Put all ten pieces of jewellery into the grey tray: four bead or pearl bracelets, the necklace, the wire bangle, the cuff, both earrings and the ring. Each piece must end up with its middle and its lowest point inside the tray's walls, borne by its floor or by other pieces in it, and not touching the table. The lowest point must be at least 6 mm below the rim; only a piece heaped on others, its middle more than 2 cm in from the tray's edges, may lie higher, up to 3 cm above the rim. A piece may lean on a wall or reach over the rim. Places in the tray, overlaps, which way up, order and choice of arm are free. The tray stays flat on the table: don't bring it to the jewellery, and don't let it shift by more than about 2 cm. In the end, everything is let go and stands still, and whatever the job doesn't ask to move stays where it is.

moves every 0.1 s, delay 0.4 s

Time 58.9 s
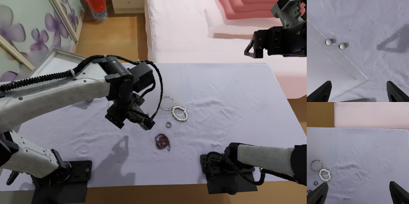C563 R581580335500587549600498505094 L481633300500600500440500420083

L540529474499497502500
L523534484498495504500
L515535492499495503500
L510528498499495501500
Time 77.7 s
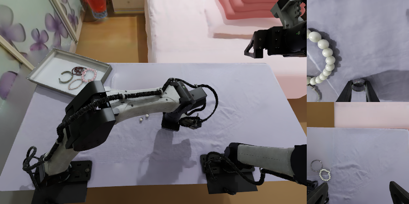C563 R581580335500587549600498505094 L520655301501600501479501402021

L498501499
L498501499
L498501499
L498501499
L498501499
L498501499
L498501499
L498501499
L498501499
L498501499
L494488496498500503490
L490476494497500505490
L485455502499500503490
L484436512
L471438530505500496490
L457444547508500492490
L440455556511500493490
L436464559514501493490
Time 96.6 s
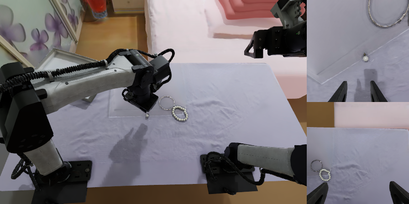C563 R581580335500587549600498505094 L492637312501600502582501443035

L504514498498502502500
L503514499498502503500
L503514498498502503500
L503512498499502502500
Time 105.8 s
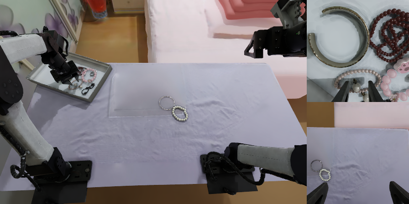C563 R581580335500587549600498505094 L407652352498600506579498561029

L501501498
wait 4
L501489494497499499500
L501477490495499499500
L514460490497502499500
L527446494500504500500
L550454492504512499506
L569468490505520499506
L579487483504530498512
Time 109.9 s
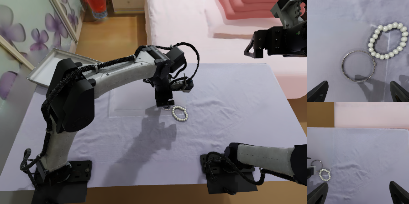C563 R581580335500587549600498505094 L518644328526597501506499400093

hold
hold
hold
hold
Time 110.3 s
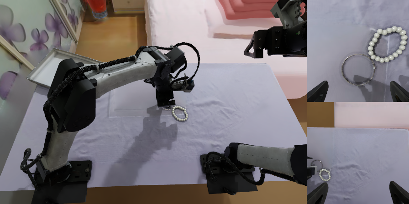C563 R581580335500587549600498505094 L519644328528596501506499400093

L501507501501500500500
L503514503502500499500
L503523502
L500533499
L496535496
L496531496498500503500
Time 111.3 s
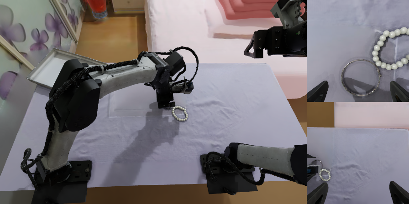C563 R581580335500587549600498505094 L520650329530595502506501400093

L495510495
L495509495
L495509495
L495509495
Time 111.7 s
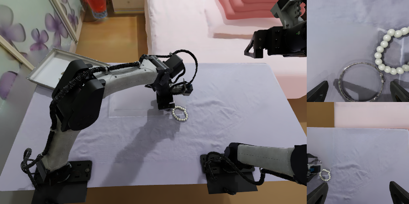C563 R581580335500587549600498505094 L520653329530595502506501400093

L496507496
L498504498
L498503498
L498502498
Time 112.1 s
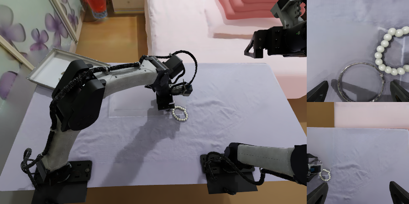C563 R581580335500587549600498505094 L520654329530595502506500400093

L498502498
L497502498
L497502498
L497502498
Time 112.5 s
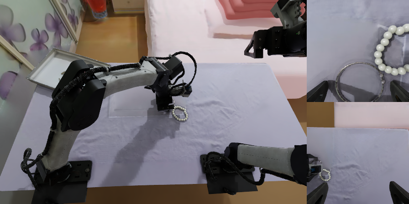C563 R581580335500587549600498505094 L520654328530596502506500400093

L497502498
L497502498
L497502498
L497502498499500502460
L497502498499500502460
L498502497499500501460
L498502497499500501460
L498502497499500501460
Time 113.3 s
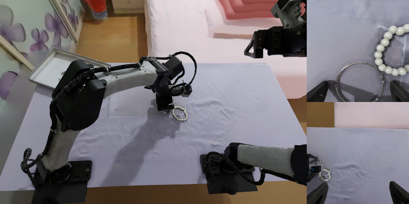C563 R581580335500587549600498505094 L520654329530595502506501400084

L498501497499500501460
L498501497
L498502497
L498501498
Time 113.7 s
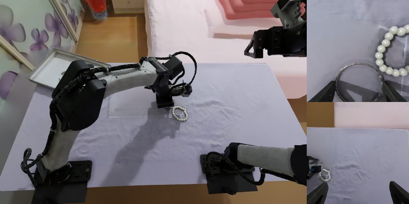C563 R581580335500587549600498505094 L520654329530595503506501400070

L498501498
L498501498
L498502498
L498501498
L498501498
L498501498
L498501498
L498501498
L498501498
L498501498
L494489495498500503490
L490477492496500505490
L482455498497499504490
L476434507499498501490
L461432528504492495490
L449432545509488490490
L433443554511480490490
L426458552509475492490
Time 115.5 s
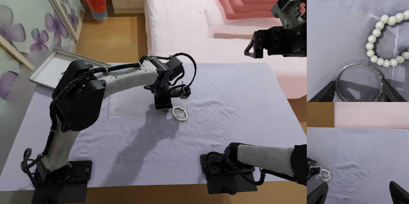C563 R581580335500587549600498505094 L516653325522597496505495400070

L428470549509471493490
L431473550510467494490
L431471553513461494490
L430468558515456495490
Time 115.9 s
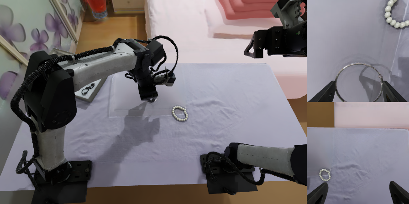C563 R581580335500587549600498505094 L496642333522598499520495402070

L427468559516452497490
L424468561516450498490
L421470560515449499490
L418470558515449501490
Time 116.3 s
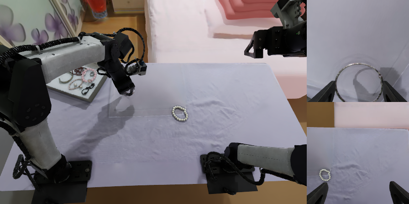C563 R581580335500587549600498505094 L470642340519598502551492414070

L416470558514450502490
L416469560515451503490
L414472560513454503490
L412479554510457504490
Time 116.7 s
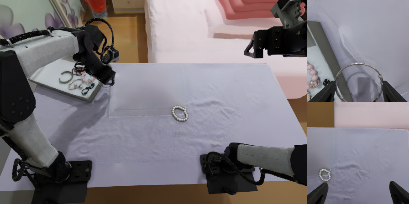C563 R581580335500587549600498505094 L446641350513599511585494448070

L410482550507462504490
L409481547507467504490
L411486547509474505490
L414492545510480505490
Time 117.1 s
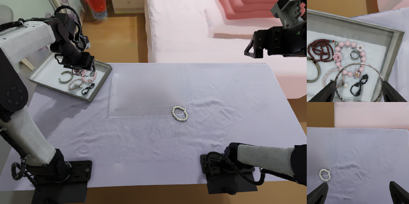C563 R581580335500587549600498505094 L422638363504598520600498491070

L435508536509487505490
L453520529509492505490
L473521518507496505490
L481517516508497505490
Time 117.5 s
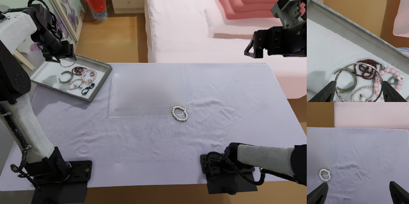C563 R581580335500587549600498505094 L397639376496598522598499522070

L483508519509498505490
L482501522511498506490
L481495526512498506490
L481496525512498506490
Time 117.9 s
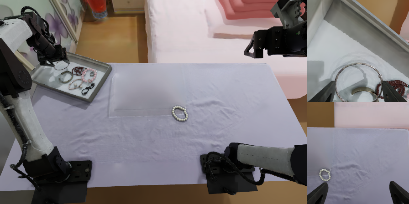C563 R581580335500587549600498505094 L386649377496598518596499529070

L481495525512498506490
L482495524511498506490
L482495524511498506490
L482495524511498506490
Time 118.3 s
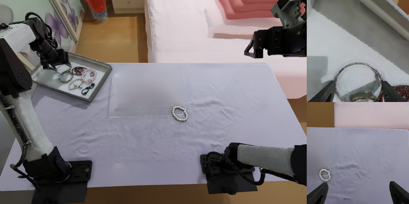C563 R581580335500587549600498505094 L387653376496599516596499529070

L481495524511498506490
L482495524511498506490
L482495524511498506490
L481495524511498506490
L482495524511498506490
L482495524511498506490
L482495524511498506490
L481495524511498506490
L481495524511498506490
L500500500500500500490
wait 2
L498500502
L498499502501500501517
L498498502501500501517
L498498502501500501515
L495494505
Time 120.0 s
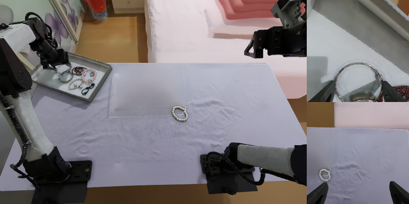C563 R581580335500587549600498505094 L387653376496599517596499529070

L495494505
L495494505
L495494505
L495494505
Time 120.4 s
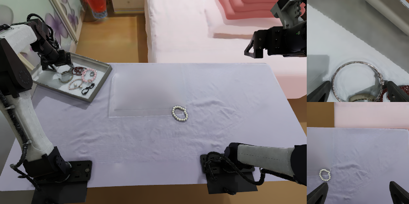C563 R581580335500587549600498505094 L388654375496599515596499529085

L495494505
L496494505
L497494505
L497494505
L498495505
L498495505
L499496504
L498497503
L499498502
L499499501
hold
L501487497499500500500
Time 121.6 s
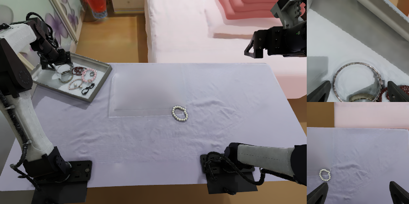C563 R581580335500587549600498505094 L387653376496599517596499529085

L502474493497500499500
L516457490499501500500
L531447486500502500500
L555458475501506500500
L574465471503510500500
L583480463502515500500
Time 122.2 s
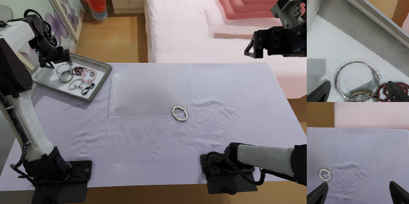C563 R581580335500587549600498505094 L387649377495598518596499529085

L580491467504518500500
L576496470505522499500
L574497471506525499500
L576494473507530498500
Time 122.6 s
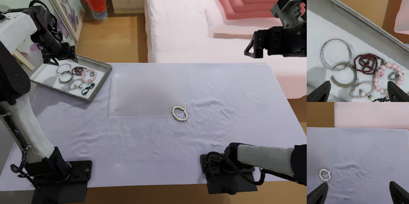C563 R581580335500587549600498505094 L404638369498599517598499518085

L578493472508534498500
L580493471507537497505
L581494469506538496505
L581495468505539495500
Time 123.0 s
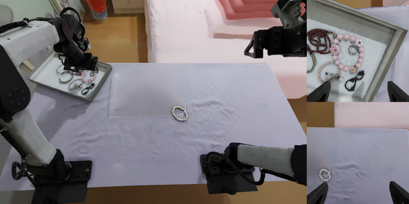C563 R581580335500587549600498505094 L430638357502599516600499493085

L581497466505540495500
L580497465504540495500
L580497464504539495500
L580497465503537495500
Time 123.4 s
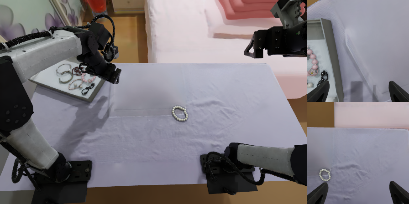C563 R581580335500587549600498505094 L456637347508598517589500455089

L582498468502535495500
L583502468501532496500
L580506465499529498500
L576508463498523499505
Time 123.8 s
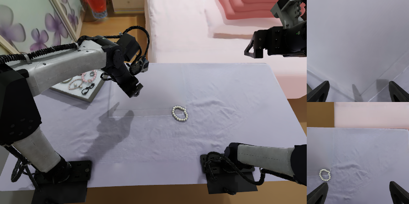C563 R581580335500587549600498505094 L481637335517598515563501422089

L572508464497519499500
L560514469497512500500
L549521474497508500500
L527528481496503502500
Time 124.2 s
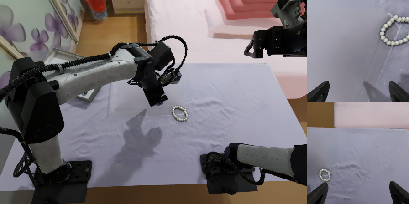C563 R581580335500587549600498505094 L509635326525596513533504406090

L512532486495500503500
L503524492495498502500
L502515496497498501500
L502511497497498500500
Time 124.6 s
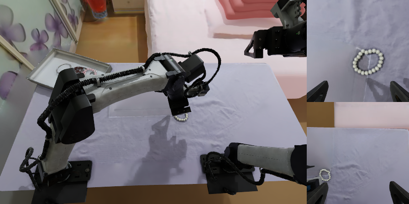C563 R581580335500587549600498505094 L530638318529595510517505402093

L502511497497498500500
L501511498497497500500
L501511498497498500500
L501510498497498500500
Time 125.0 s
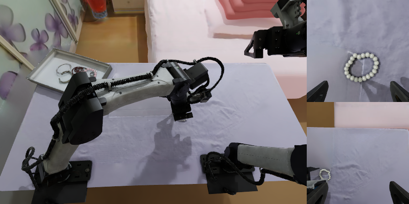C563 R581580335500587549600498505094 L532642315527596508515504401093

L502508497
L501505497
L501503498
hold
hold
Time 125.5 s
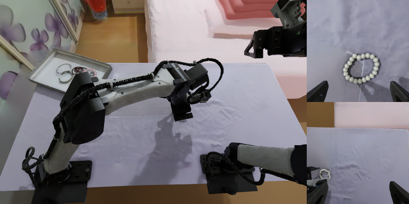C563 R581580335500587549600498505094 L532644315526596507517503401093

hold
hold
hold
L501506501501500499500
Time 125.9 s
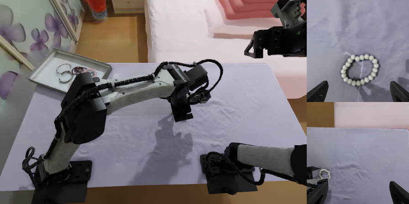C563 R581580335500587549600498505094 L532645314527596506518501402093

L503512501501500498500
L503518501
L504519501
L504517501
L502515501501500499500
L502509502
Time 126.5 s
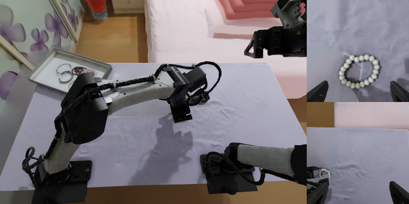C563 R581580335500587549600498505094 L532648314527596506518501402093

L502505502500500499500
L502502502
L501502500
L501502499
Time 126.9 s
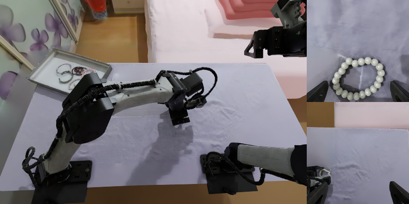C563 R581580335500587549600498505094 L532654314527596506518501402093

L501502499
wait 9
L500501500500500500460
L500501500500500500460
L498502499500500501460
L497502499500500501460
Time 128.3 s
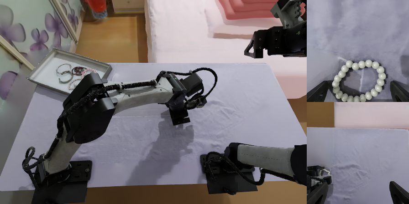C563 R581580335500587549600498505094 L532654314528596506518501402093

L497502499500500502460
L497501500500500502460
L497501500
L497501500
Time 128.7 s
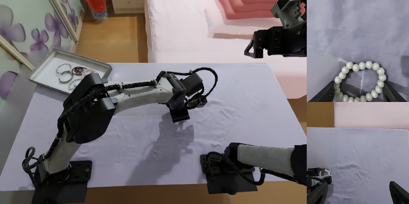C563 R581580335500587549600498505094 L533654314529596506518501402069

L497501499
L498501500
L498501500
L498501501
L498501500
L498501500
L498501500
L497501500
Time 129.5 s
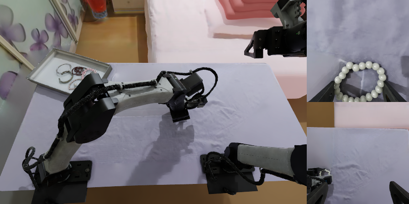C563 R581580335500587549600498505094 L533654314529596506518501402069

L497501500
L498501500
L498501500
L494489498499500502490
L490477496498500504490
L483456500499499503490
L480435506501499499490
L465434519504495494490
L449433531507491489490
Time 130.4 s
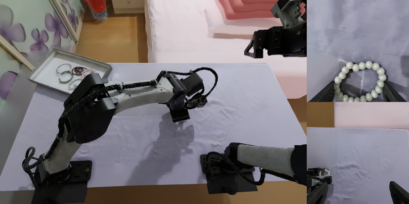C563 R581580335500587549600498505094 L532654314527596505518501402069

L432440535508485488490
L429452535509481488490
L434464533509478489490
L437470533510475490490
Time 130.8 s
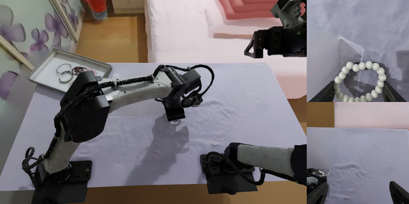C563 R581580335500587549600498505094 L522649314519598501521497402069

L437470536511471490490
L434469538513468490490
L433469539514467491490
L432470539514467492490
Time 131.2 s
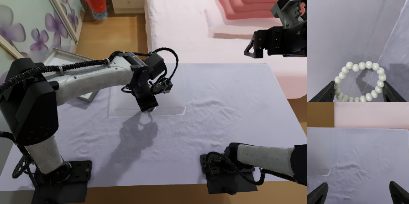C563 R581580335500587549600498505094 L494643321516599504542497409069

L431472539514469493490
L429474538513471495490
L428474537514474496490
L428475537514478496490
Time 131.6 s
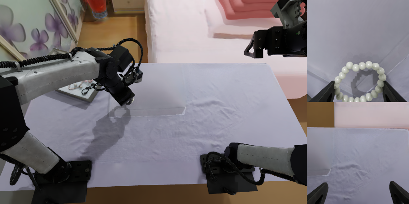C563 R581580335500587549600498505094 L468642328514599509569497428069

L429477537515484497490
L431479538516490498490
L447489537516498498490
L461499537516503498490
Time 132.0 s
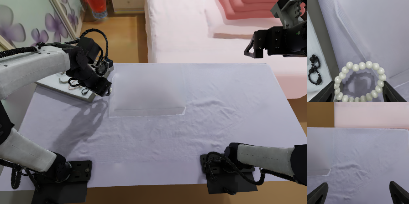C563 R581580335500587549600498505094 L443642336509599514589498455069

L482505531514506498490
L494506525513507498490
L501501520512506497490
L503497518512504497490
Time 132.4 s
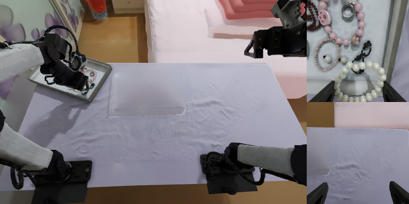C563 R581580335500587549600498505094 L419644341506598517596500471069

L502492519512503497490
L502491518512502498490
L502490517511502498490
L502490516511502497490
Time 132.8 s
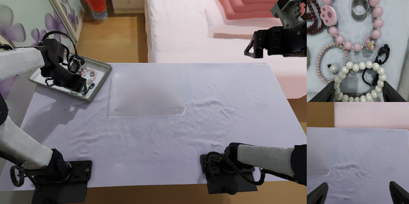C563 R581580335500587549600498505094 L416650343506598517595499468069

L502488516511502497490
L502488516511502498490
L502488516511502498523
L502488516511502498523
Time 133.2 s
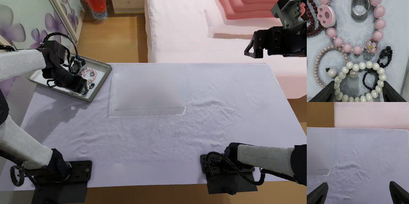C563 R581580335500587549600498505094 L416652343507598518595500468069

L502487516511502498520
L502487516510502498500
L502486515510502498500
L501487512508501498500
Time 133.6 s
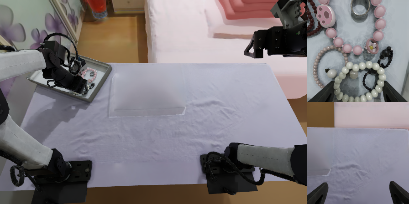C563 R581580335500587549600498505094 L416652343507598518595500468080

L501488508506501499500
L500489505504501500500
L500492503
L500496501
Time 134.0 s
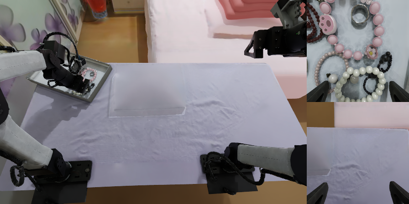C563 R581580335500587549600498505094 L416652346508597522594500466090

hold
hold
hold
L500489493497499500500
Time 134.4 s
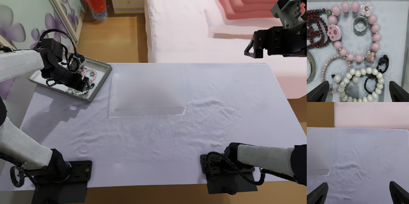C563 R581580335500587549600498505094 L416650347509596527594500466090

L501478486494499499500
L499457473492499500500
L497442461491500500500
L493440447490500501500
L491448436488500502500
L492463436487500502500
L492472441487500502500
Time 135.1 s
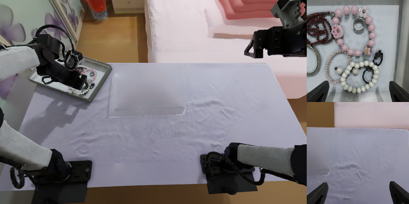C563 R581580335500587549600498505094 L416642345509596526594500466090

L492480456490500502500
L492483467493500503500
L495490478494501502500
L496495485495501502500
